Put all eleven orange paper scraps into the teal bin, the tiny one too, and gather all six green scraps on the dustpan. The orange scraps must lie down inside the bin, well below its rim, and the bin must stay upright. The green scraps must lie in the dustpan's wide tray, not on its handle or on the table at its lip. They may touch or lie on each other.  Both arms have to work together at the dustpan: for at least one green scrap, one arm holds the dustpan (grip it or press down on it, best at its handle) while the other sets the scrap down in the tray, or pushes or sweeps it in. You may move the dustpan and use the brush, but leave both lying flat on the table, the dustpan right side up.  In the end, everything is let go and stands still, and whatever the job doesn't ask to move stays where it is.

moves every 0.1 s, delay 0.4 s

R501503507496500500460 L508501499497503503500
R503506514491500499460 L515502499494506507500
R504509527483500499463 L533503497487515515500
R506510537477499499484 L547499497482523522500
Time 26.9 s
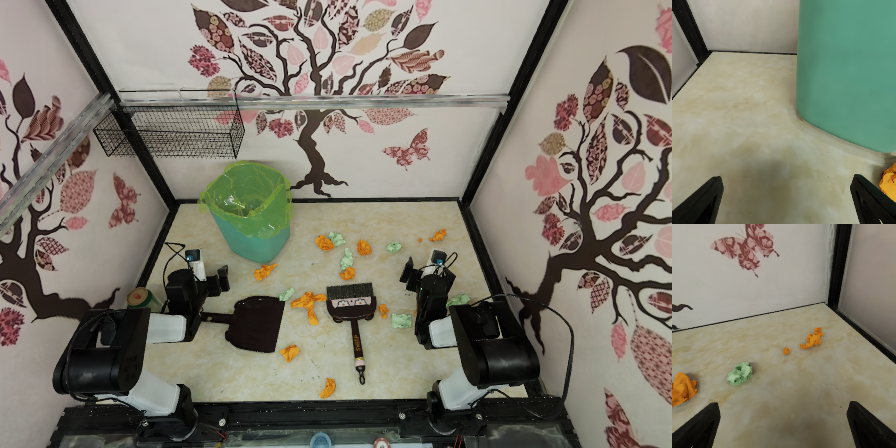C550 R565698379521523595597509477093 L402706379493541591600501507092

R507517539470498499492 L555497495479530528500
R507528534463497499500 L556503488475533531500
R506537527458496501500 L553512480472534533500
R505539521456496502500 L550516474471536534500
R505536517455496504500 L548517472471538534500
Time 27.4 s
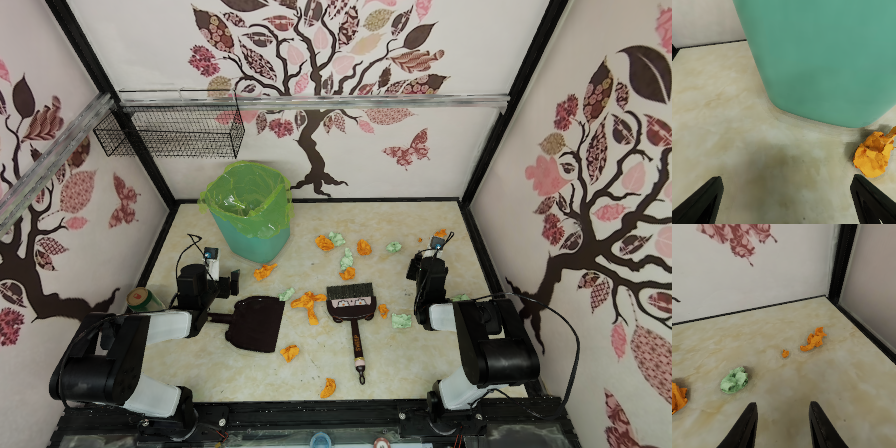C550 R566698389522534591597505475039 L414707379502551586598514489092

R504534514455495505500 L545520470471540534500
R504531510457495507500 L543520468472541532500
R503529505459496508500 L542518466473543531500
R503527501463496508500 L541516465474544529500
R501524498466496508500 L540514465475546528500
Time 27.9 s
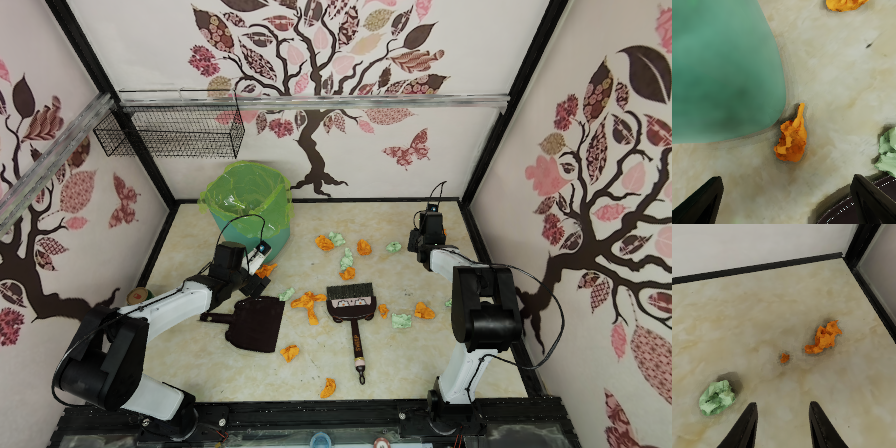C550 R569703408519569570597497477039 L439705377515575565572537441092

R500520494471497508500 L539514463475547526500
R500516491476497507500 L539513462475548524500
R498512483482498506500 L536512462475546520500
R498509480486498504500 L532511462476543518500
R498507481490499503500 L519508466480533514500
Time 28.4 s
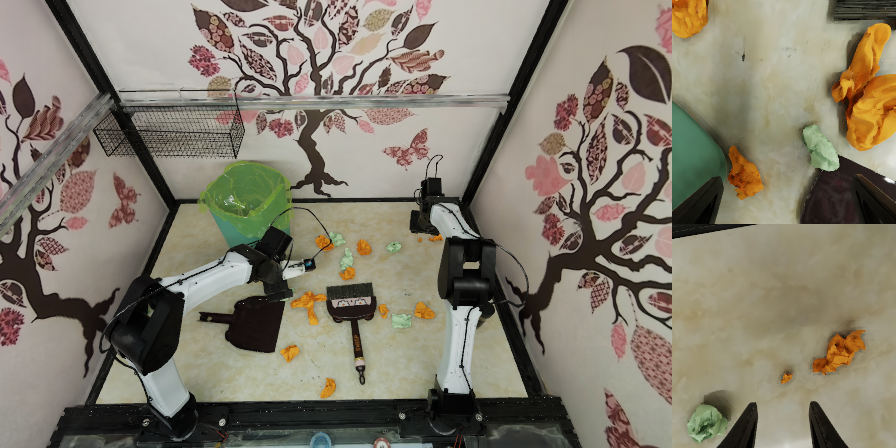C550 R572709421512590542598496481039 L461708371513593535515533407092

R499504488493499502500 L508506469483525511500
R499503492495499502500 L497504473486515508500
R499503494496499502500 L493503479489508505500
R500504495497499502500 L493503484491504504500
R501504496 L493503486492502503500
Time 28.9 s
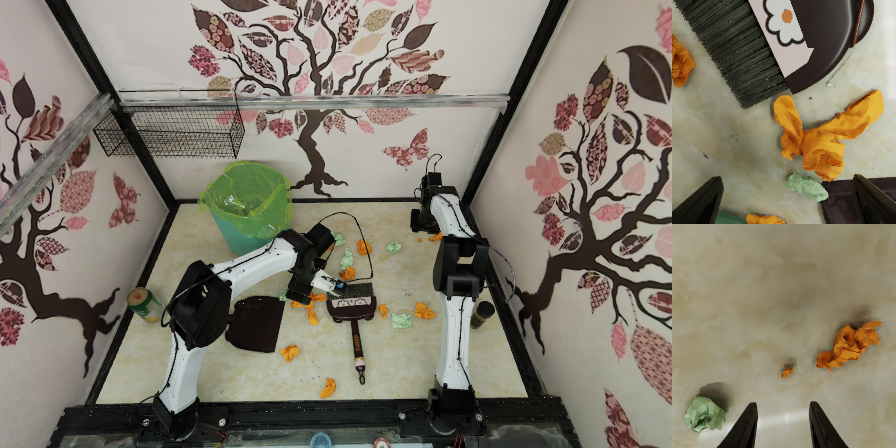C550 R572712419507596528598497483039 L479712365505599512461513409092

R501502498 L495503487493502503500
L495503488493501503500
L496502490494501502500
L497502493496500501500
L498501495
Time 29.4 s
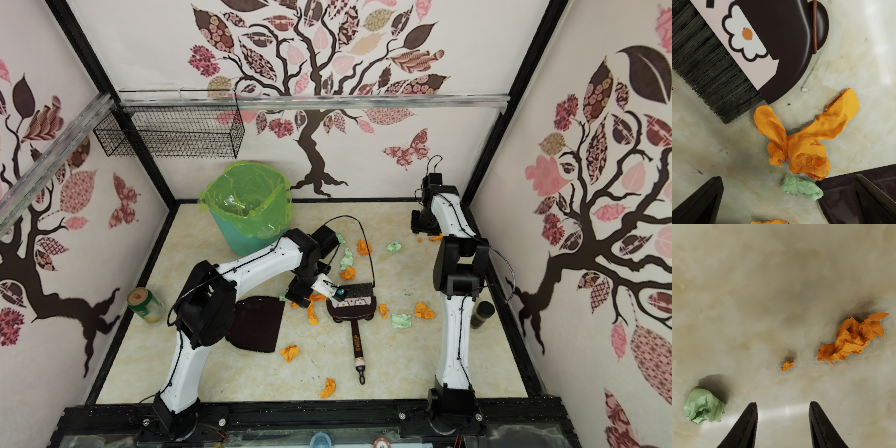C550 R572713418505597525599499484039 L480712362503600506452507413092

L499500498
hold
hold
hold
hold
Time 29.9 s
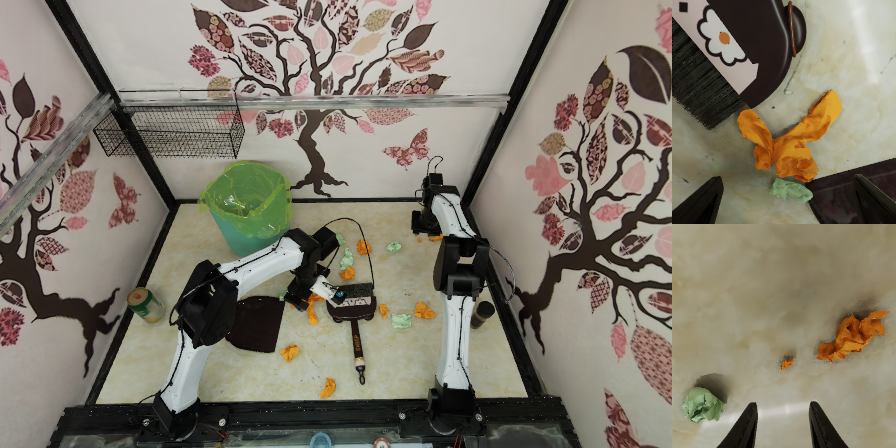C550 R572713417505597524599499484039 L479712360501600501451502413092

R501505504 L495504502
R502511507 L491509504
R503522510 L489520505
R504532511 L490528508
R504532509 L495529509
R504528508 L500529508503501499500
R504519506 L503523507
R503515503 L503519506
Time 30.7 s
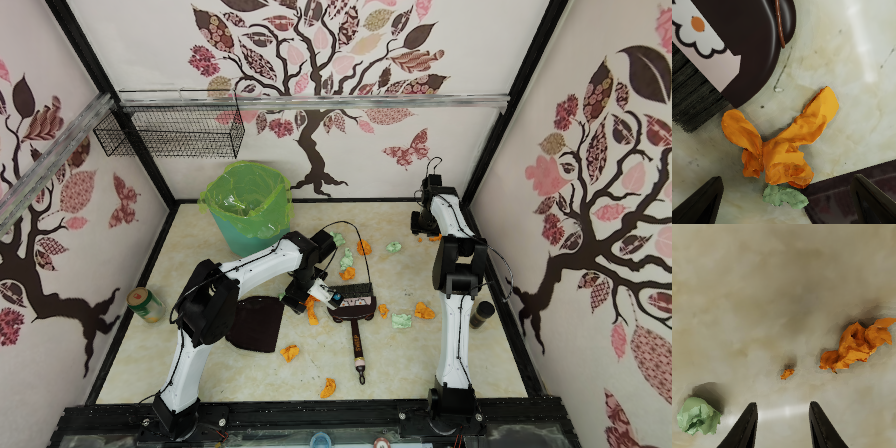C550 R572717419505597524599499484039 L476716359500600499451499413092

R503513500 L502512505
R502511497 L501507504
R502510496499500500488 L500506502
R502510496499500500488 L499505501
R502508496499500500493 L499505501
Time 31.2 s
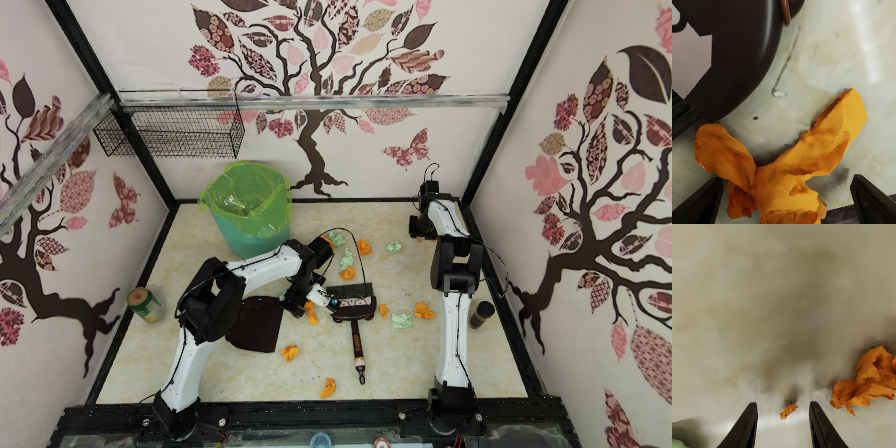C550 R573724422505596526599499484039 L475724360500600500451500413092

R502505497 L498505501
R502503497 L499505501
R501501499 L499504501
R501500498499501500473 L499502501500500500460
R501500498499501500473 L499501501500500500460
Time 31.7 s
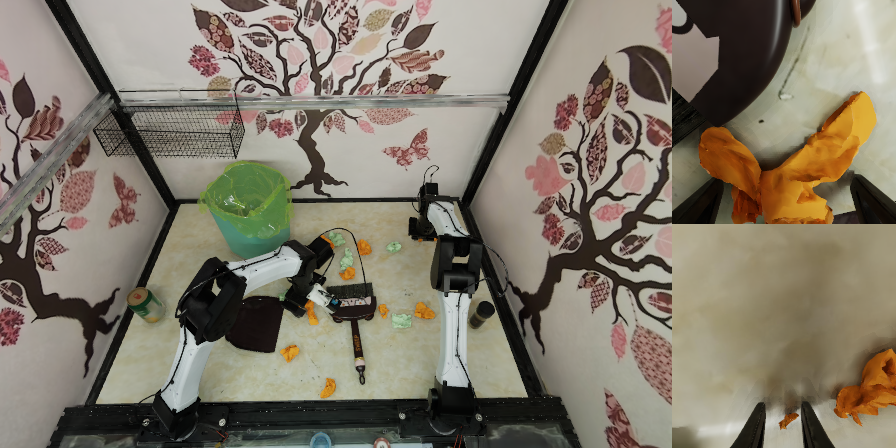C550 R573726422505597525599499484027 L476725361501600501451501413092

R501500497499501499489 L499500500500500500460
R501500497499501499491 L499500500500500500460
R501500497499501499491 L499500500500500500460
R501500497499501499491 L499500500500500500460
R501493497 L498493500
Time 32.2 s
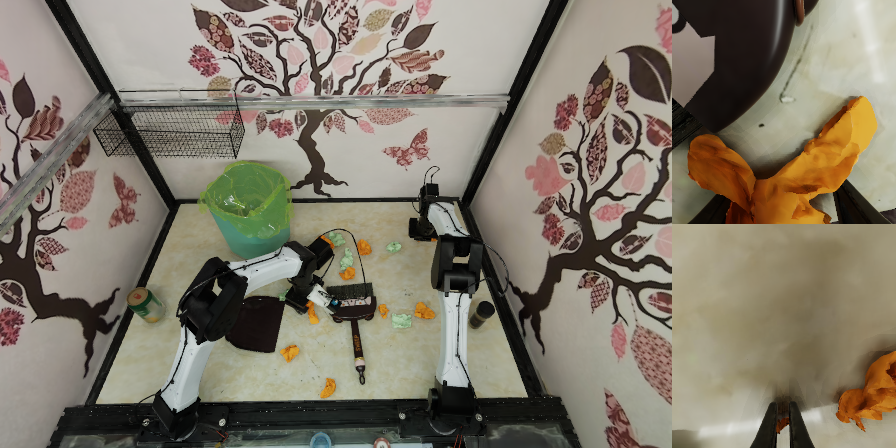C550 R573726422504596526599500485010 L476726361501600501450502413066

R501486497 L498486500
R501472497 L498471500
R501458497 L499457500
R500451502 L500451502
R500453504 L501451502
R499470501 L499461500
R498483498 L499469500
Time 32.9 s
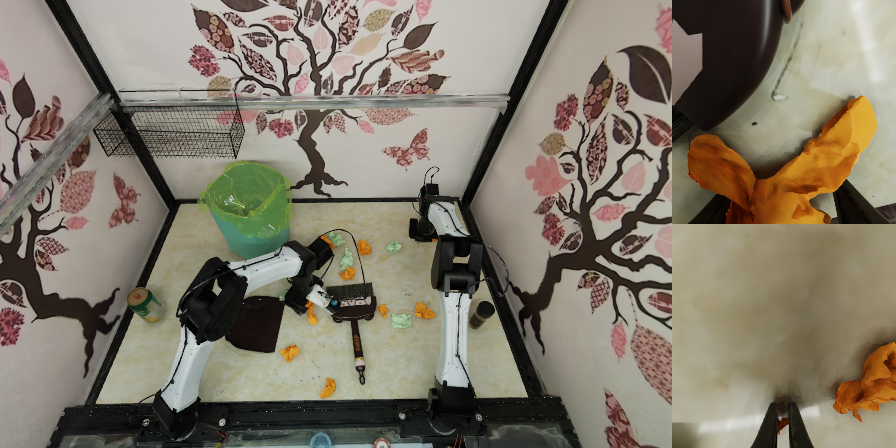C550 R573725420505597523599499484010 L475725360500600499450499413066

R498491499 L499476501
R499491502 L500477502503499498490
R499490504 L501477504503499498490
R499490505 L502478504504499498490
R499490506 L502480505504499497490
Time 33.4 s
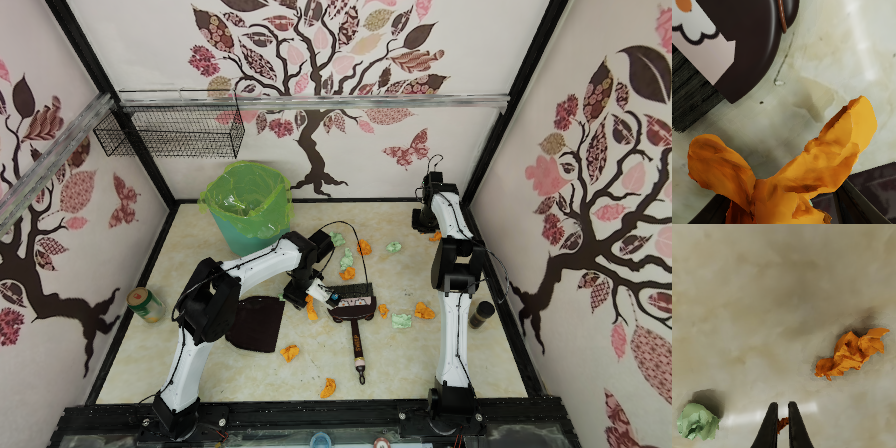C550 R573714421506597523599498484010 L475717360499600498450498414066

R499492505 L501486503503499498490
R499496503 L500494501
hold
L500503500
L500503500
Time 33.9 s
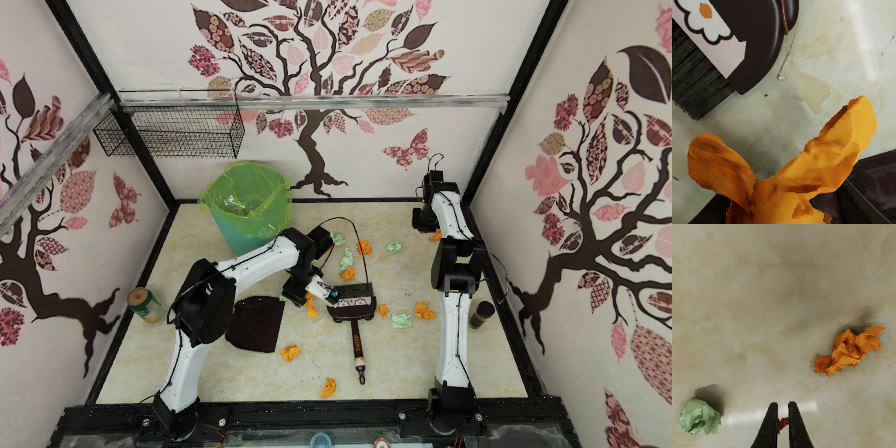C550 R573713421506597524599498484009 L475712361501600501450501413066

L500503500
L500503500
L500503500
L500503500
L501503500
L501503500
L500503500
R493498497499498500504 L500495503501498499504
R486496494498497500500 L499487505502496497500
R467492484497492500500 L498464513505489492500
R449487474495488500500 L496442519509482488500
R430481465495483500500 L495418525513477481500
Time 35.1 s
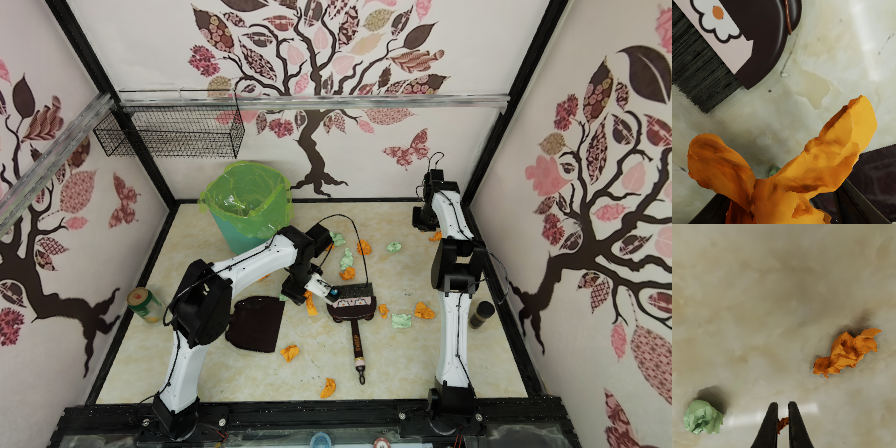C550 R573712421506597525599498484009 L475711361501600501451502413066

R421473466498480501500 L495402525515474477500
R420474463500479501500 L495399525516473473500
R422479464501478502500 L495403525515473472500
R423485463502478502500 L492409525514474472500
R423488464503477503500 L491411528514475471500
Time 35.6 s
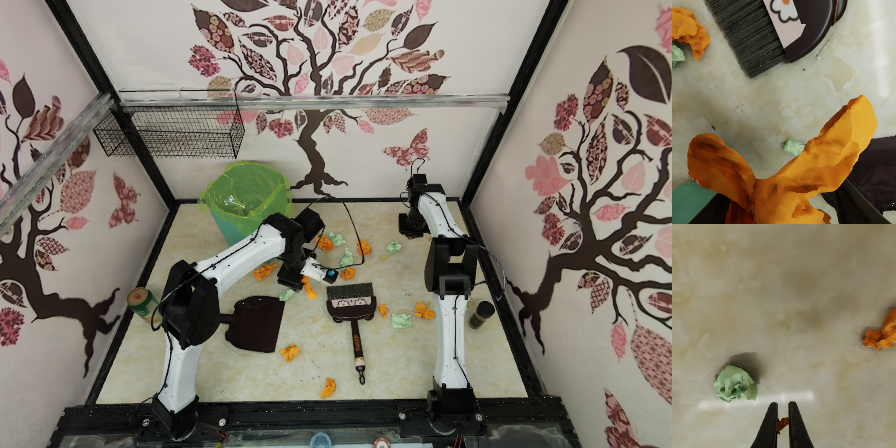C550 R558712413503598518600498495010 L473697368509599512468514406066

R423489464505477504500 L484414533515473471500
R422488465507476505500 L477415537516472471500
R421489466509476506500 L466425546516469474500
R420490467510476506500 L458435553516466476500
R420496469511476507500 L453460558512465480500
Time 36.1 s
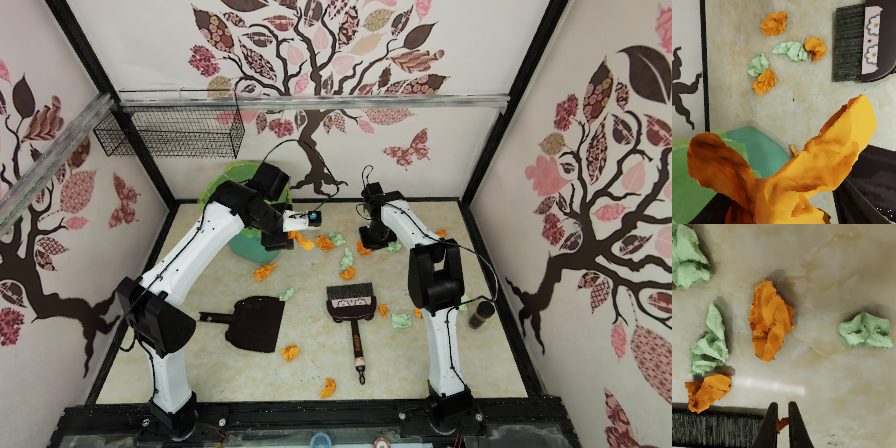C550 R525708397497599516597499524010 L467662381529587539510538408066

R421500471512477507500 L452487563507465484500
R433511479511481507500 L455517564500466488500
R444518487510484507500 L457530563498467490500
R462527501508490505500 L465540556497469492500
R476537510506495503500 L470544550497471494500
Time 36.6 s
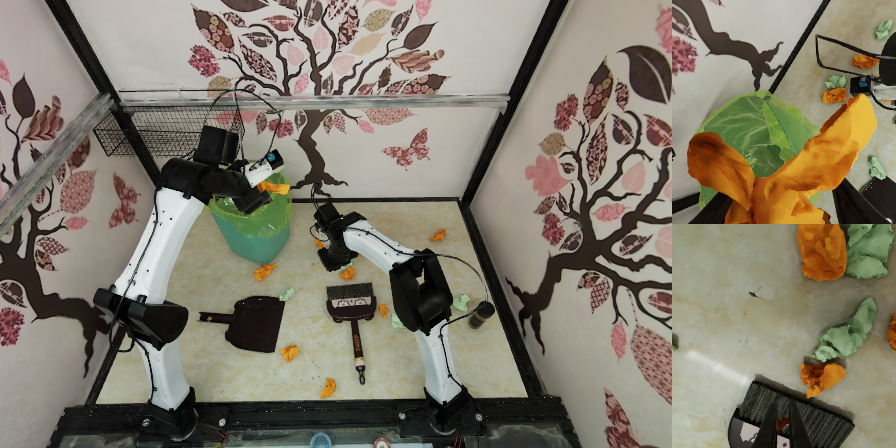C550 R494708381487597522585500553010 L449639397528571565557543430065

R486542512503497501500 L479548541497474497500
R492545508 L486549535497476500500
R495534506 L490549524495480502500
R496523506 L492546517495482503500
R497515504 L492546509493485501500
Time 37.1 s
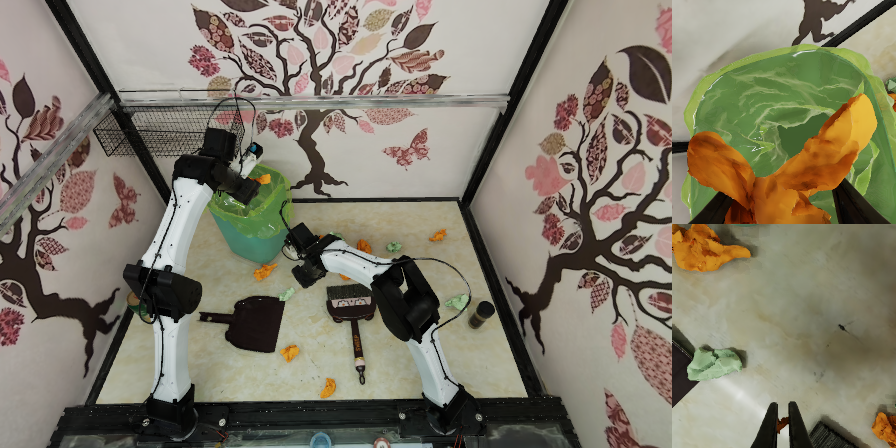C550 R475715376476593528575500566010 L434657416507577563583531454065

R498512502 L494546504491487500500
R500513500 L495550500490488499500
R501513500 L495556498488488499500
R502514499499499498514 L495557495487490499500
R501514499499499498513 L496557494487491500500
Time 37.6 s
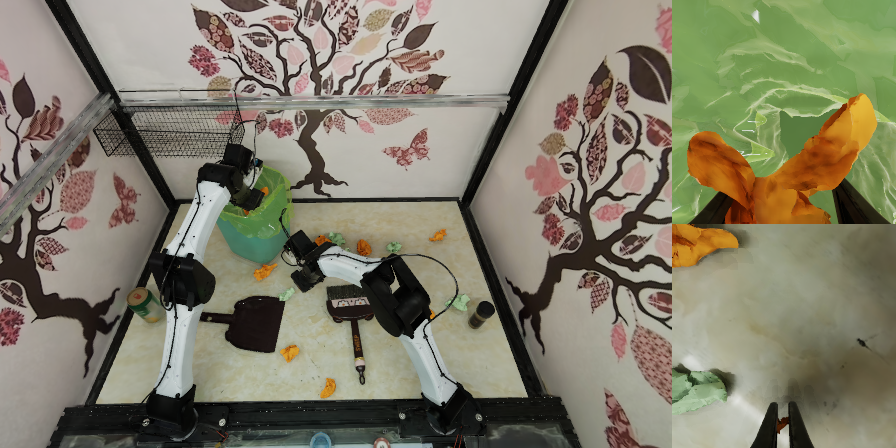C550 R474722378475593529575499566010 L428678422491585552592528471065

R502508498499499498509 L498558492485496500500
R503499498 L499557489484499500500
R503482497 L500546491487502499500
R504468495 L500533492491503498500
R510459489 L501515497496503498500
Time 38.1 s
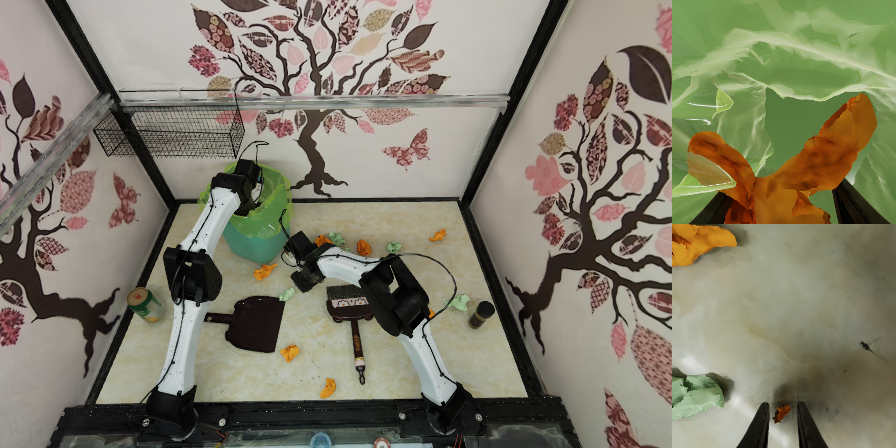C550 R474724378476593528575499566022 L427698420487592536595522477065

R513448486 L501508500498503499500
R518443481504500503500 L502501503501502499522
R524449474503500503500 L501501503501502499522
R523464475 L501503503500502499514
R518475481 L501503503
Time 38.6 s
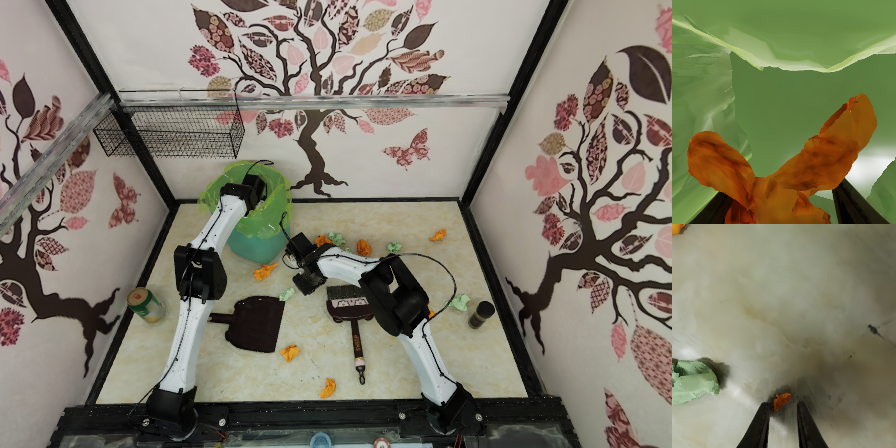C550 R476723375479594525574499567022 L427713415487597521595518475065

R510482490 L501503503
R506486494 L500504501
R503485497 L500504501
R502484498 L500504501
R502484498 L500504501
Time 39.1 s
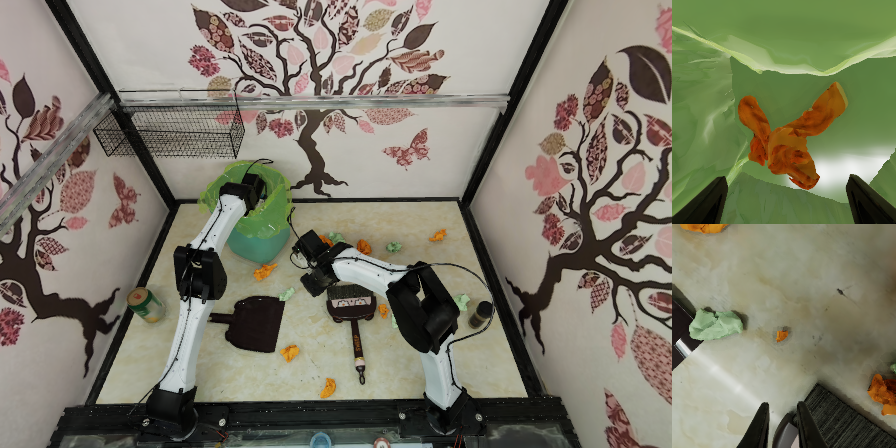C550 R483711368477593527574499567022 L427712416488597522595517474086

R501484498 L500504500
R501485499
R501491499 L500498501
R501497500 L500497500
L500497500
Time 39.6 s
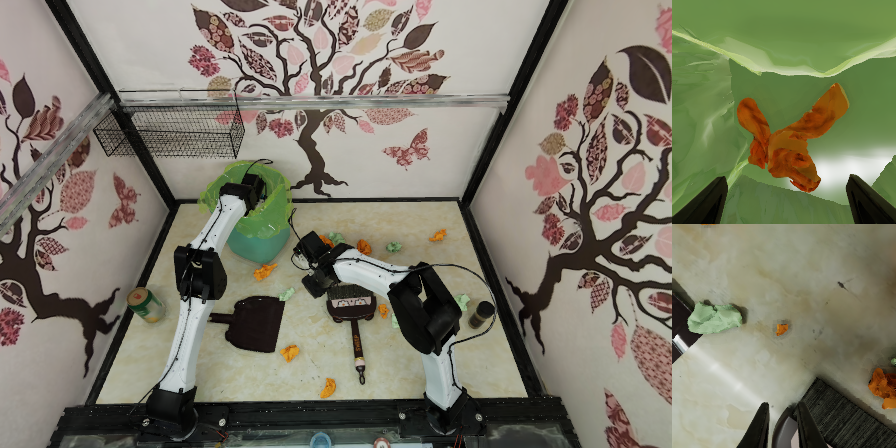C550 R484711367477593527574499567022 L427713416488597521595517473086

L500498500
L500498500
L500498500
L500498500
L500498500
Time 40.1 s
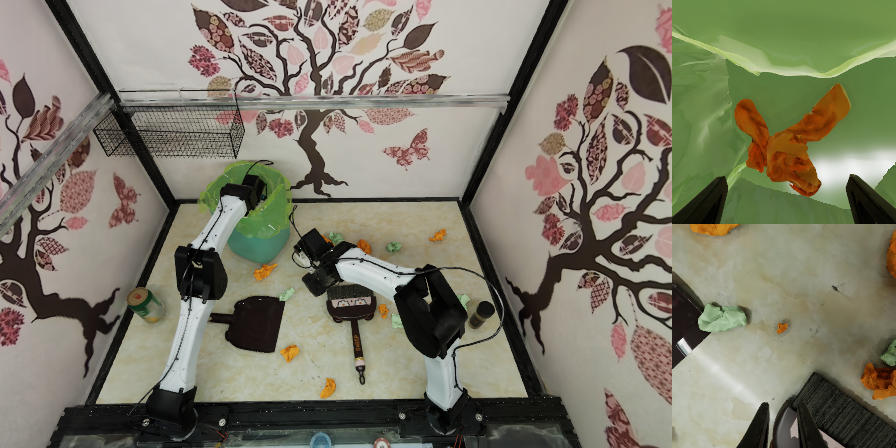C550 R484707367476593528574499567022 L427714416488597521595517473086

L500498500
R506501505499503499540 L499490502503499501500
R514502509498507498540 L499483504505498501500
R535503521496516497522 L500467508510497501500
R553504533494526495500 L500451511515496501500
R571505542494535494500 L501435514519498501500
R579508544493539493500 L503425515521500501500
R583514541493541492500 L505423516522504502500
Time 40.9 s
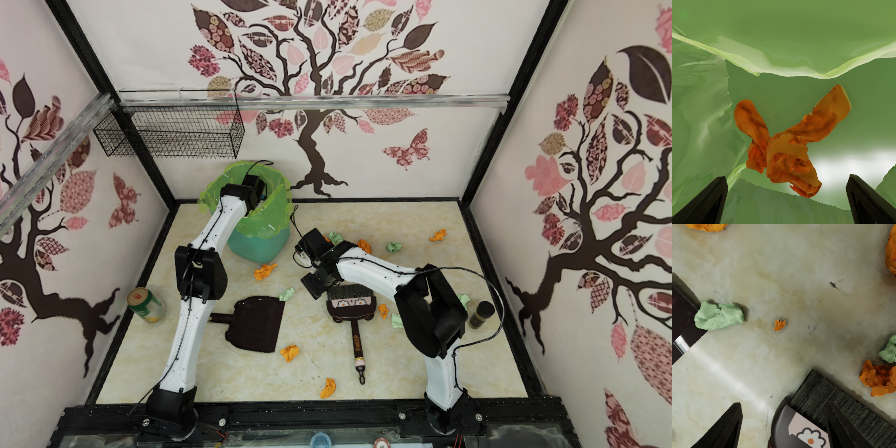C550 R486708367477593527576499565061 L427714416488597522595518473086

R584517539493541492500 L506426514521507503500
R584516538495541493500 L507427512520509503500
R584514539497541494500 L510426510520510503500
R583512539500541494500 L508422508521510504500
R583512539501540494500 L506419507522510505500
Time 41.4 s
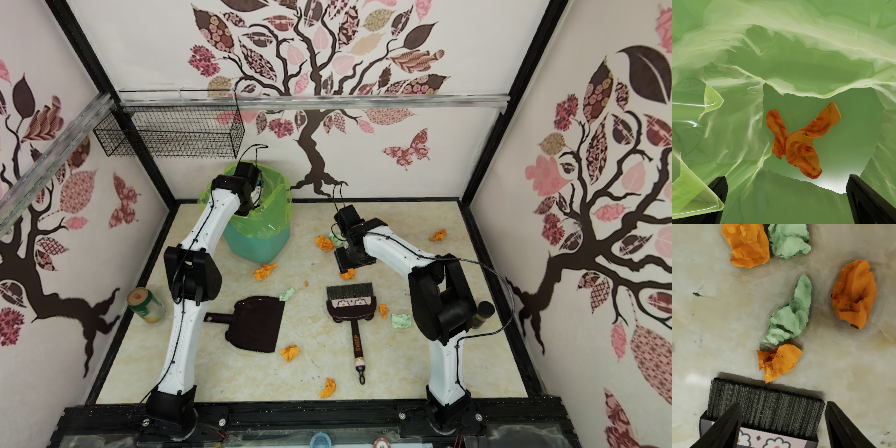C550 R514707385494595530596497527062 L427697420488592537595522477086

R582512537503539495500 L503413505525508506500
R582512537505538495500 L501409505527506505500
R581512536507537496500 L510410501527502501494
R580512536509537496500 L519414498527499496494
R572512532510533496500 L539429495524500492500
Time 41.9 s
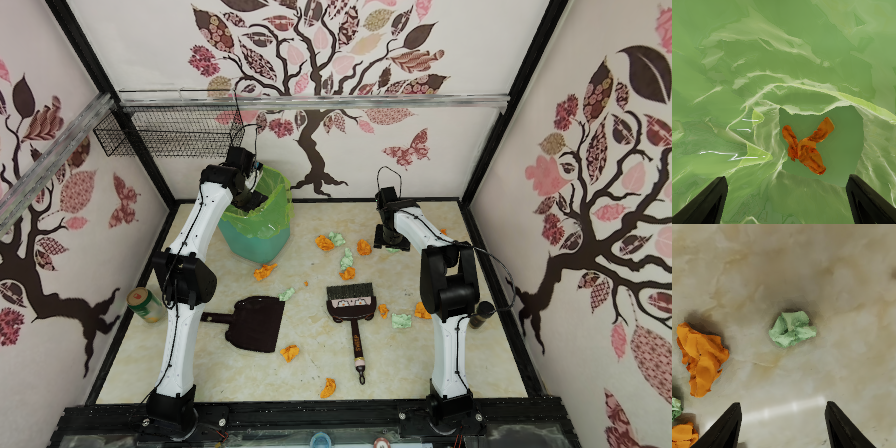C550 R546708403514595528597493477062 L428678422490584553591529470086

R564512528510529497500 L555439493522501489500
R546511520508521497500 L567457491518505491500
R532509516507516497500 L572471491515508495500
R518508510504510498500 L573488490511510501500
R510508507502507498500 L573496492511512505500
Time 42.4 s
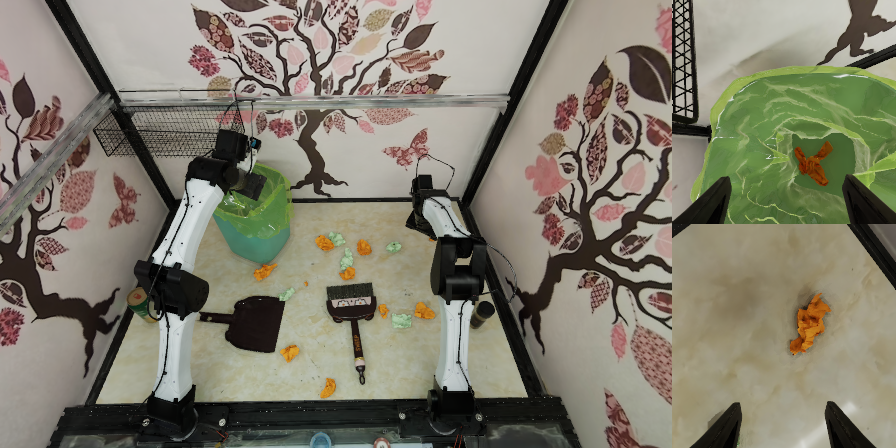C550 R577710418530591530577496437062 L435654421494569572590535474081

R506509505501504498500 L572508493509511506500
R505510503500504498500 L571523494507511507500
R505511502500503498500 L566538497504506503500
R505511502500503498500 L562553500501502499500
R504510501 L558563501498497493500
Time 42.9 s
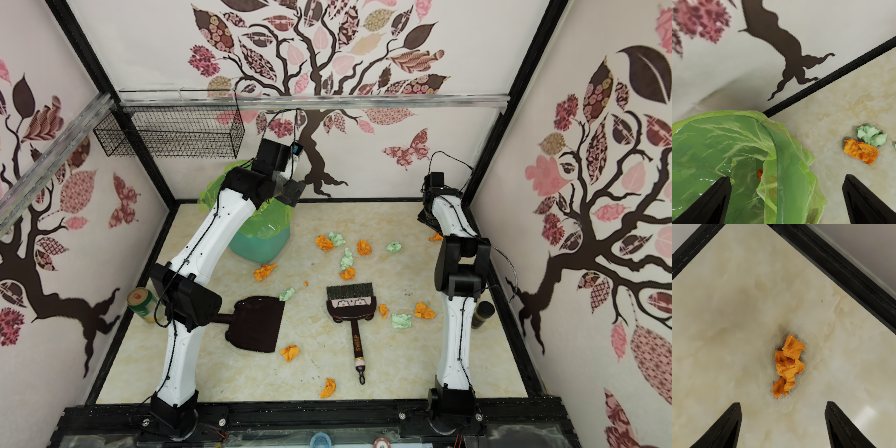C550 R586709422535588532568500426062 L465653415506564577585537462081

R503507501 L556565501497494488500
R502504500 L555563499497491483500
R501502500 L555561498497489480500
L555561497497487477500
R500502498 L555562497497487476500
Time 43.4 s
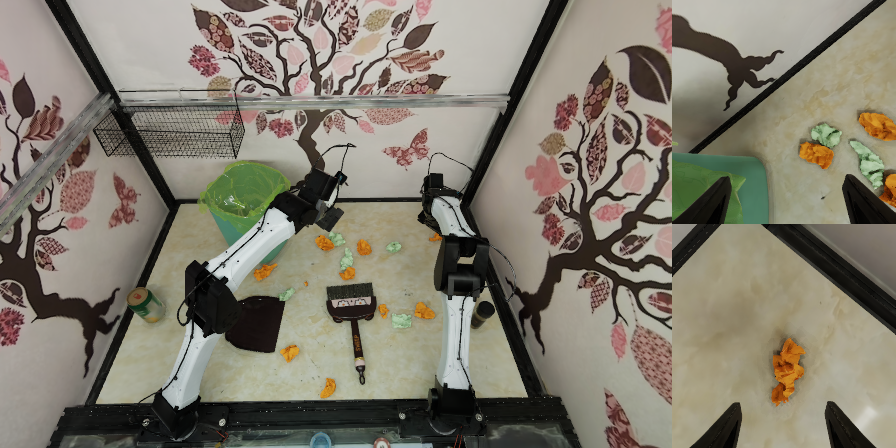C550 R587711423537588531566499425062 L490673409512567573579539452081

R500502498 L549556497497488477500
R500502498 L544548498498489478500
R500501498 L534531499499491481500
L527517501501493484500
L520504503502496488500
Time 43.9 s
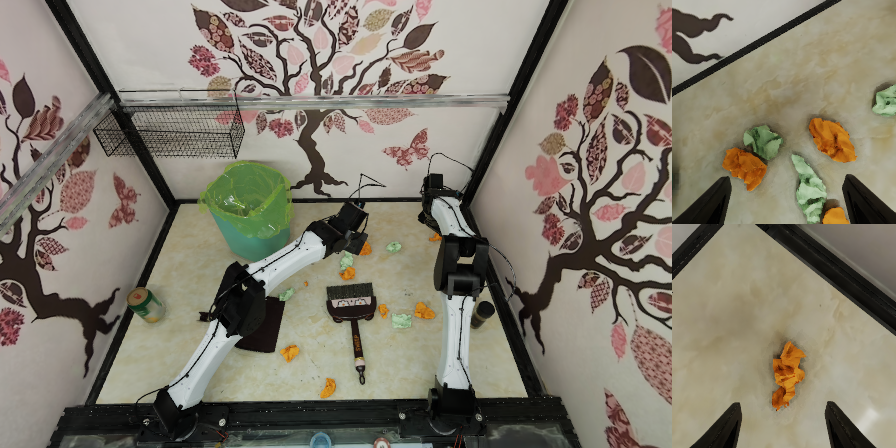C550 R587712423538587531565499424062 L509700406516571568589520458081

L515498504503497491500
L512497503503499494500
L511498502503499495500
L510499501502500496500
L510499501502500496500
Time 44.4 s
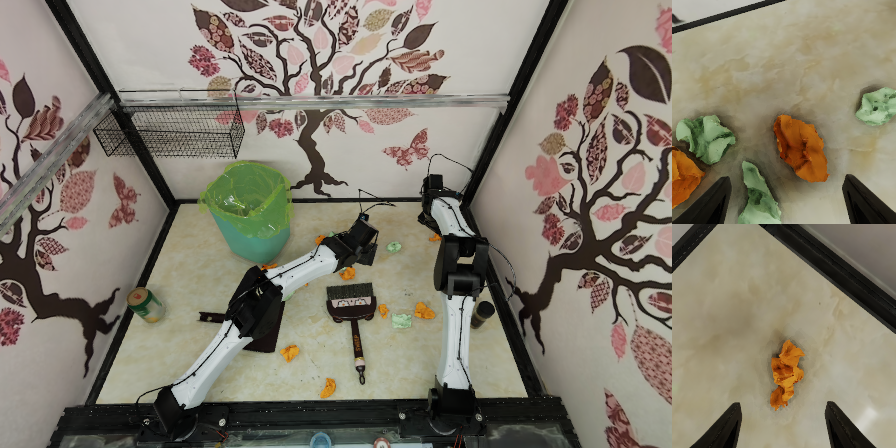C550 R587712423538587531565499424062 L516713404521571567594505466081

L509500500502500497500
L507500500
L504498500
L501497501
L499498502
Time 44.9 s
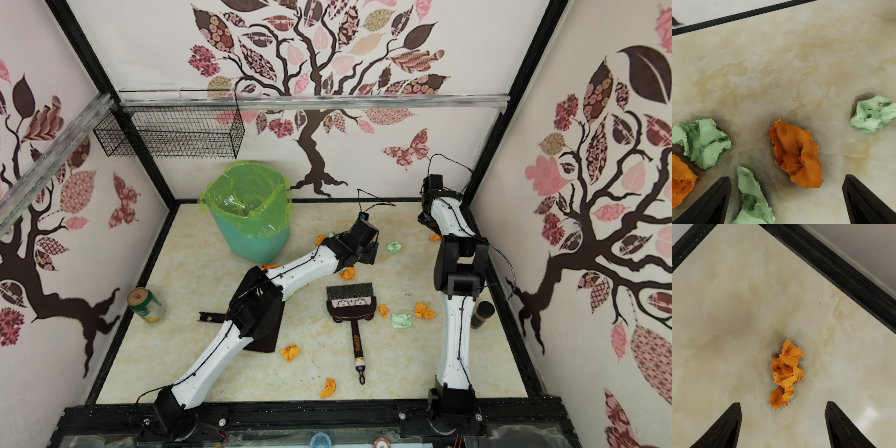C550 R587712423538587531565499424062 L518712405522570568594502467081

L498498502
L498499501
L498499501
L498499501
hold
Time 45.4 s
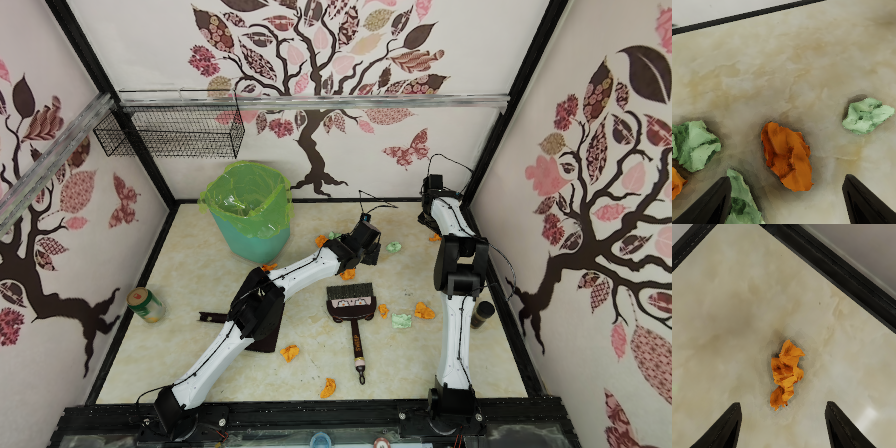C550 R587712423538587531565498424062 L520713405524569569594501467081

R503505501 L501505502
R507511503 L503511503
R510523506 L506521508
R512533510500500501500 L507531513
R509539510 L506532513
R505539509 L504529511
R501526510 L500518508
R499515510502498501500 L499508508
R499509509502498500500 L498502506
R498508507 L498502504
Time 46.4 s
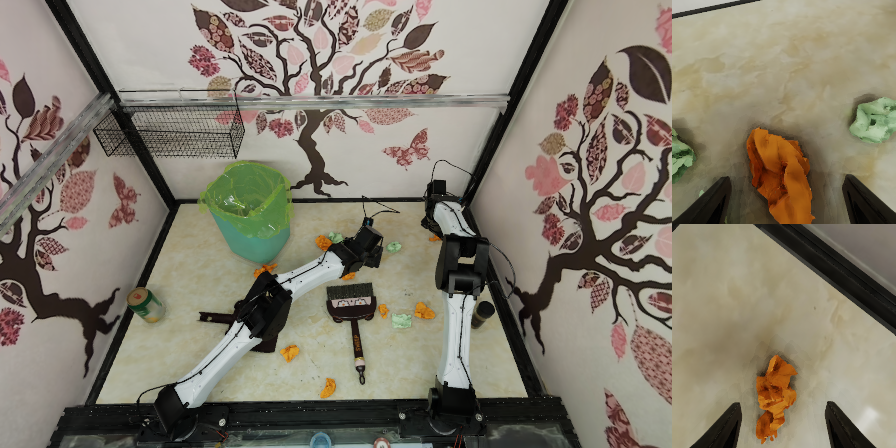C550 R592721423538588528564497423062 L523722408524568569594501466081

R498507506501498501489 L496505501499500502484
R498507505501498501489 L495507499499500502484
R498507505500498501493 L495508499499500502491
R498507505 L495508499
R499506504 L497504500
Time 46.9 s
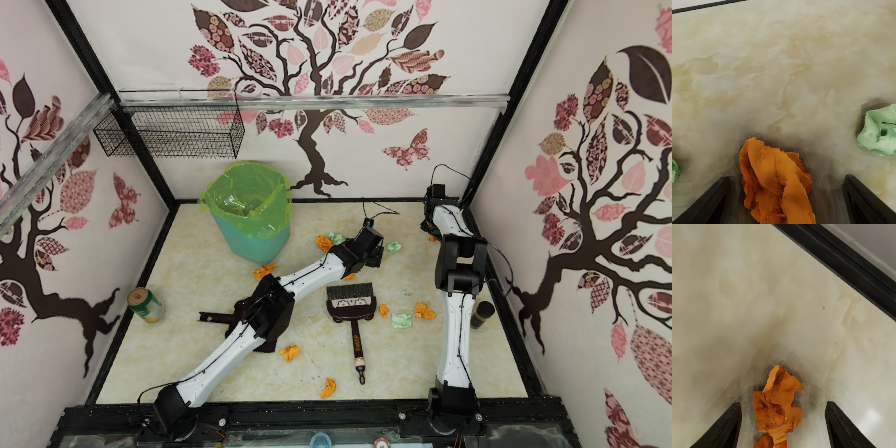C550 R592724424538588529564498423060 L524723410525567570594500467077

R499501504 L497502500
R499500503501500500460 L497501500499500501460
R500500502501500500460 L497501500499500501460
R500500501500500500468 L498502499499501501460
R500500500500500500477 L500501497499501501464
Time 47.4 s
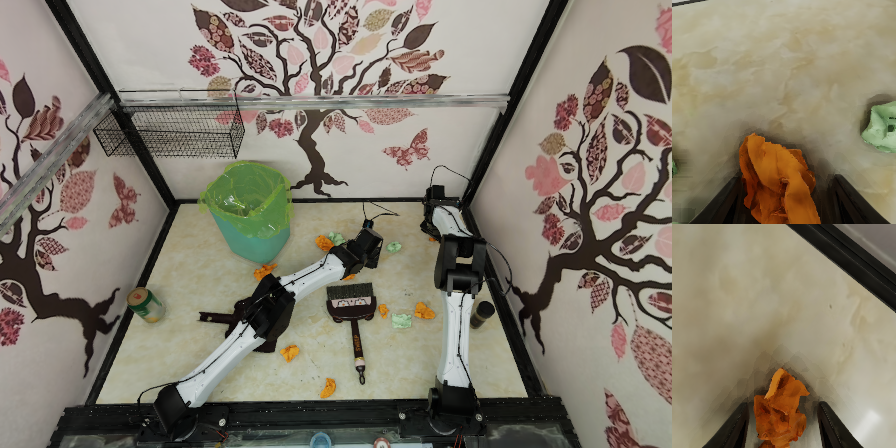C550 R592726425537588529565498424051 L524725410524567570594500467065

R500500500500500500477 L500501497499501501464
R500500499500500500477 L500502497498501501464
R500492499 L499494495
R500485499 L499487494
R500471498 L498473491
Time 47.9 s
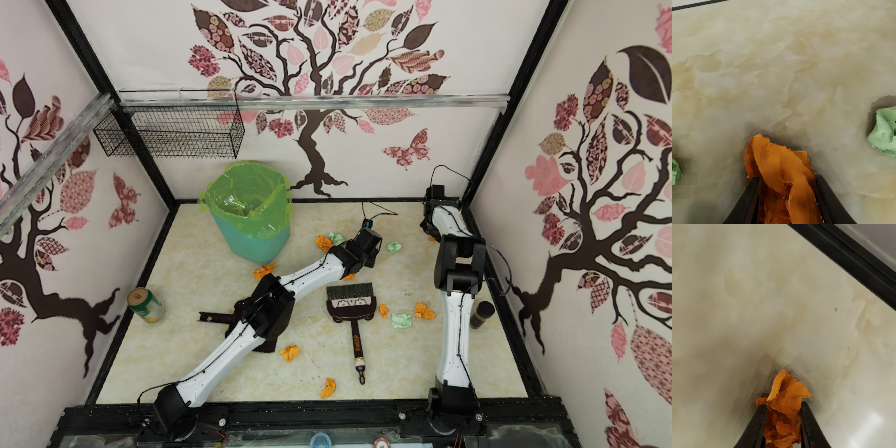C550 R592726426537588530565498424024 L523725411524567570594501467037

R500458499 L497459489
R500456498 L498452490
R500458496 L501446494502500497490
R499472493 L503453498504500496490
R499480492 L504462500504499496490
R499484494 L505470501504499496490
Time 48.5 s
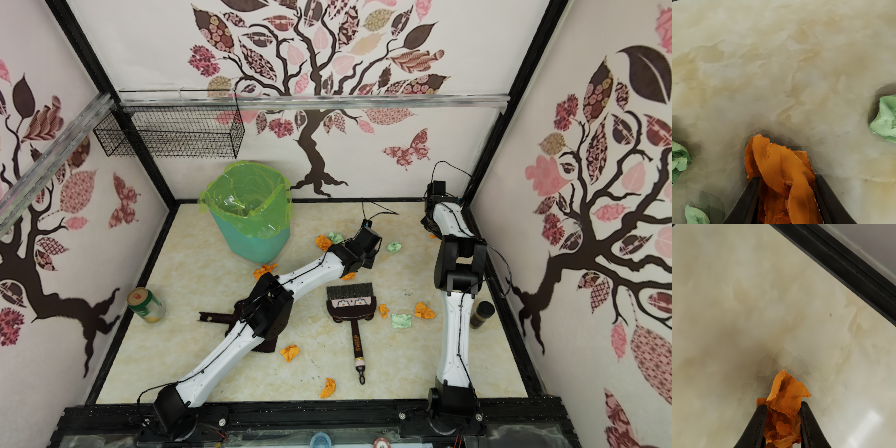C550 R592721427537588531565499424024 L521724408522571567594503467037

R500484497 L505474501504499496490
R500483499 L506473503505499496490
R500482500 L506472504505499495490
R500483500 L506473504505499495490
R500484500 L506474504505499496490
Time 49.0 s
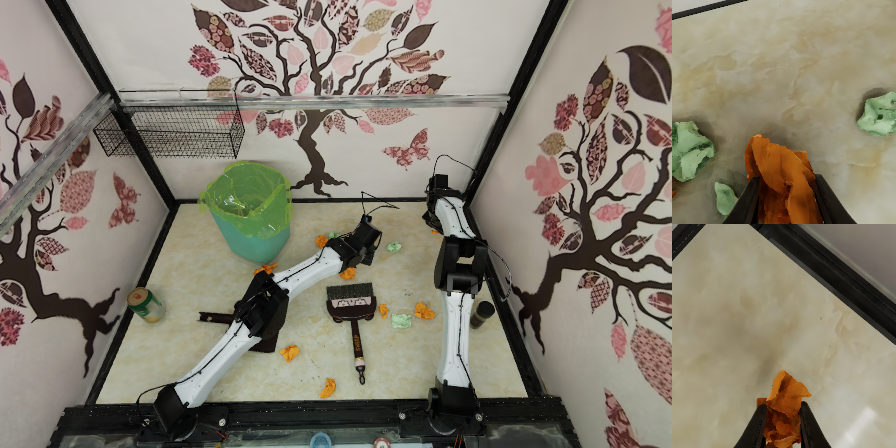C550 R592716426537589529565497424024 L520718407521572566594504466037

R500486501 L505478503504499496490
R500487501 L504486502503500497490
R500491501 L502496501
R500497501 L500502501
L499508500
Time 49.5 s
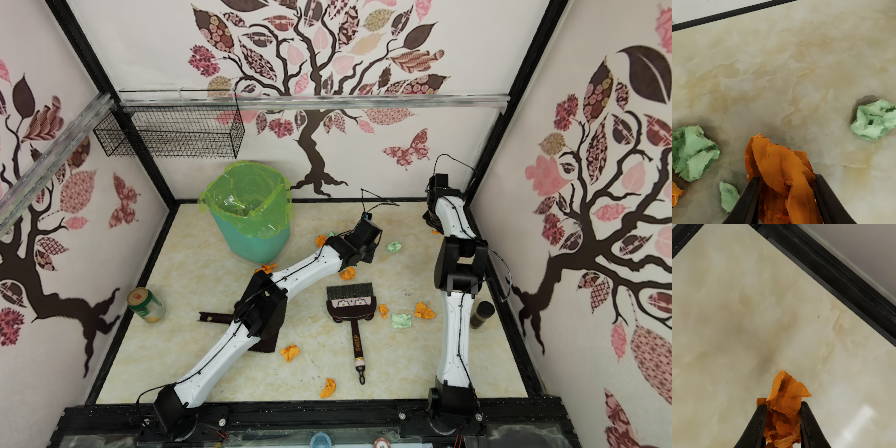C550 R592715425537589528565497424024 L520713407522570568594502467037

R500503500 L498509500
R500503500 L498508500
R500503500 L499505500
R500503500 L499505500
R500503500 L499505500
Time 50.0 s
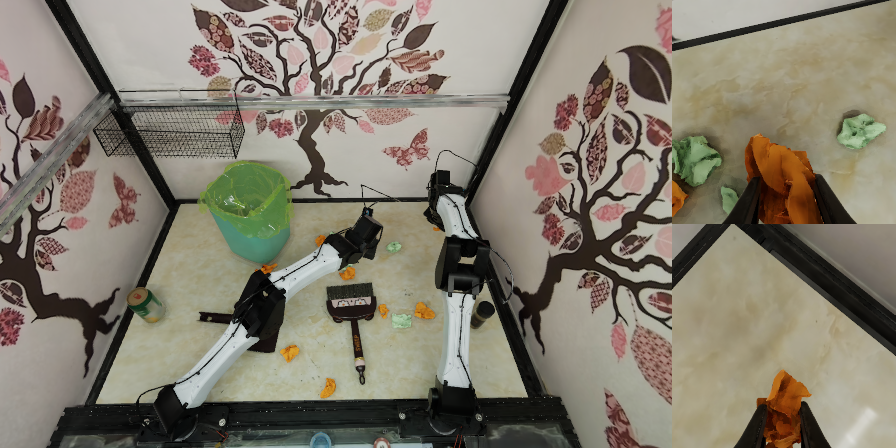C550 R592711426537588530565499424024 L522710408524567570594500467037

R500503500 L499505500
R500503500 L499505500
R500503500 L499505500
R500503500 L499504500
R500503500 L500504500
R500503500 L500504500
R500503500 L500503500
R500502500 L500503500
R494501495498500500504 L496497501500500502504
R488499491497501499500 L492491501
R472496477494501499500 L480472504500502505500
R456491463491501498500 L469454505501503507500
R438484452489500497500 L455431508502504508500
R431477449491500496500 L448412510504505507500
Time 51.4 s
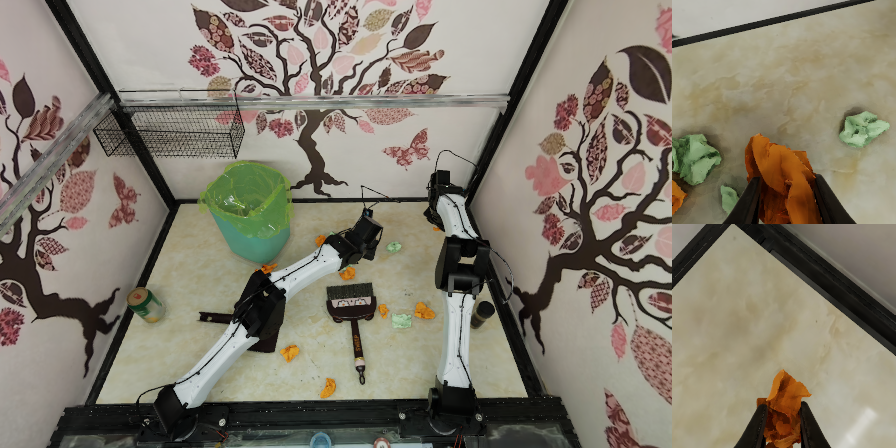C550 R592711426537588530565499424024 L521710408524568570594501467036

R431479445492500496500 L447405509506506506500
R435485440491501495500 L448411505506507507500
R439490438492500495500 L450420502506507507500
R441492438493500494500 L451425501507507507500
R440492438495498495500 L449424502509506506500
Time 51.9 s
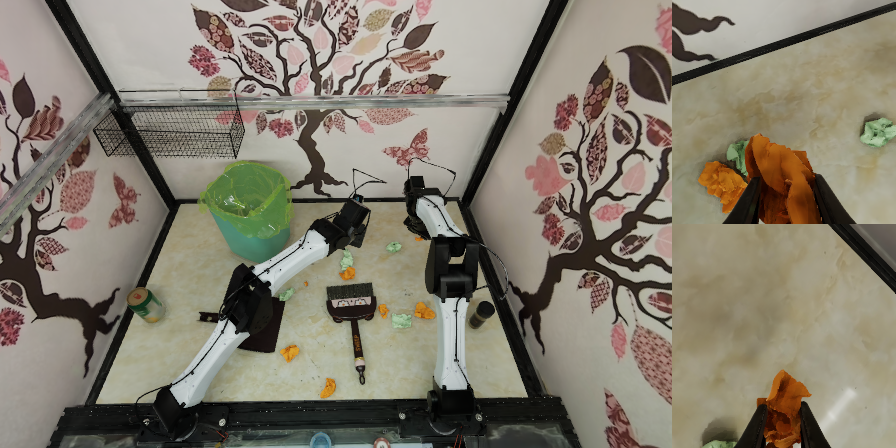C550 R571710413538590521569488428024 L509694412520568571593509465036

R440491440497497495500 L447419502511506505500
R441491440499496495500 L443418504512504505500
R442492440500495495500 L440420504513503506500
R443493440501494496500 L434435505510500508500
R444493441503494497500 L429452504507498511500
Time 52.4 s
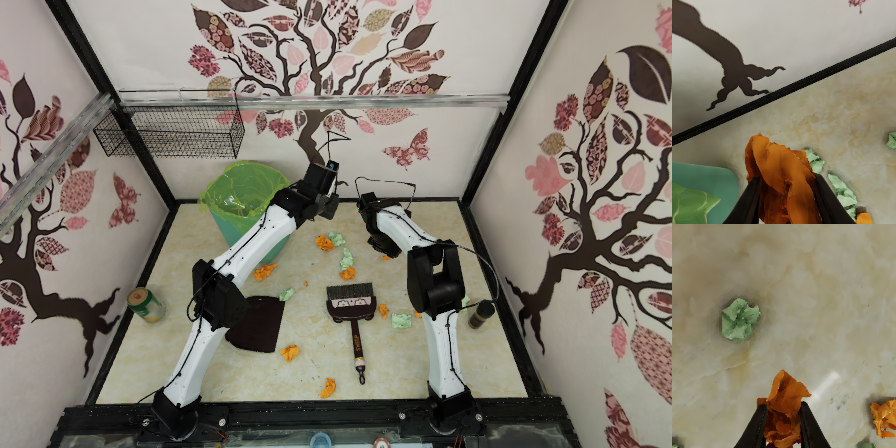C550 R541707392539590518574480436024 L488666417518562576591519463036

R445494442505494498500 L428476503500496512500
R446494443507494499500 L429495502495495513500
R446496445508493500500 L437517498489496513500
R447498447510493502500 L444533496483497512500
R450504452511494503500 L454548493479498510500
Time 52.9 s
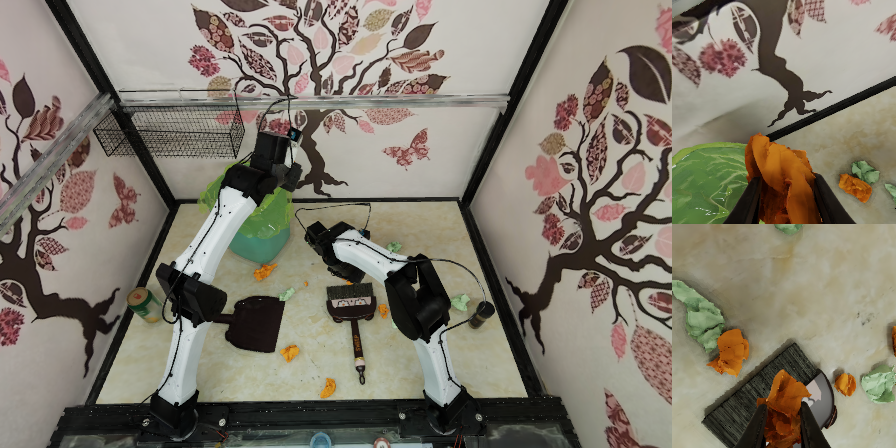C550 R512705370536589526583481448024 L462643423510553584590531470036

R451510458512495505500 L462557493477499507500
R463522472510498504500 L470570494475498506500
R475534484508500502500 L476578495474498505500
R492547499505502498500 L484580495475497503500
R504554509503503496500 L489575494477497502500
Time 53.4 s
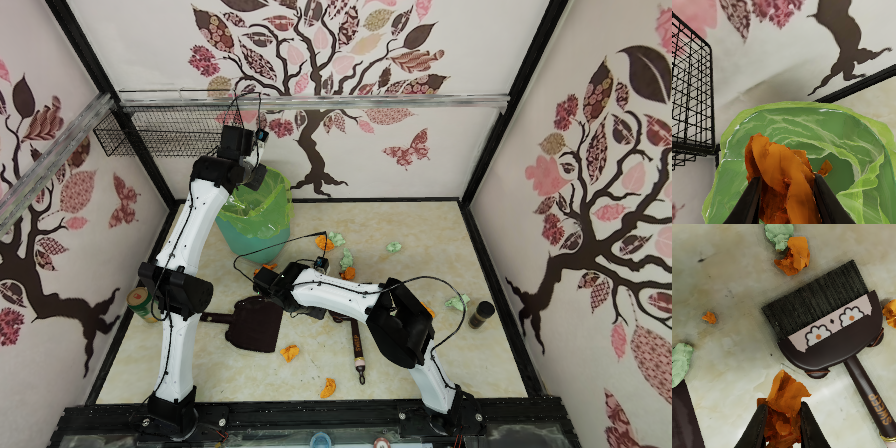C550 R484704348524588541592492462024 L436649424494563577588540474036

R508548512503503496500 L493569492479497501500
R510541513503502497500 L494566490480496500500
R510530511502502497500 L494566488480494499500
R510524508502501496500 L494567486480493498500
R509518505501500495500 L494569484479492498500
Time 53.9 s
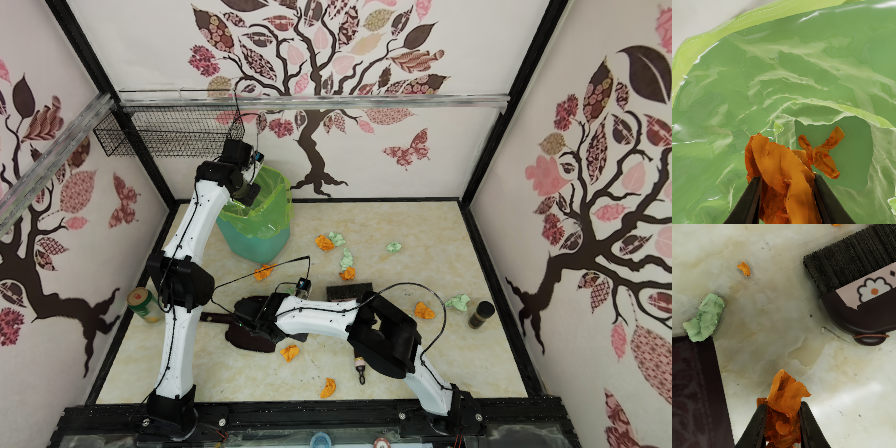C550 R473715342517586547594501465024 L428672424487580559587538468036

R511516502501500493500 L495568482479492498500
R513514501500500493500 L496566481479493497500
R514514501500501492500 L498561481481493495500
R515513500500501492514 L499546483485494495500
R515513500500501492514 L500534485488495495500
